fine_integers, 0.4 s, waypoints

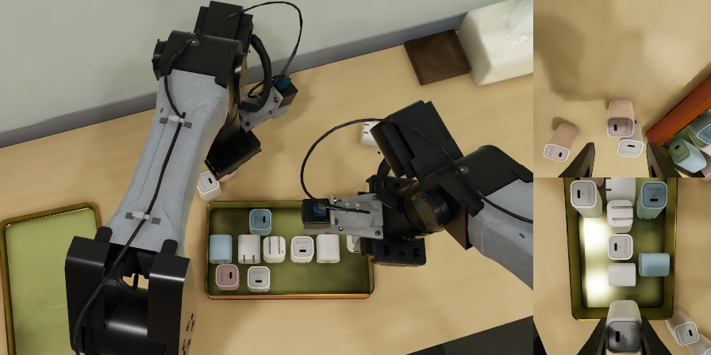R 248 -124 85, 9 33 -94, 96 -28 0, 30. L 411 18 69, 0 0 -100, -94 -34 0, 47. Camera 111 41 838, 31 -9 -95, -28 -96 0
24825,-12395,8480,-23186,-17481,-4087,2964,41107,1804,6923,25725,-17997,-25,4745

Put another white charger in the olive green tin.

24847,-12112,5109,-23129,-17534,-4186,1928,41302,1835,4293,25668,-18050,5,4790
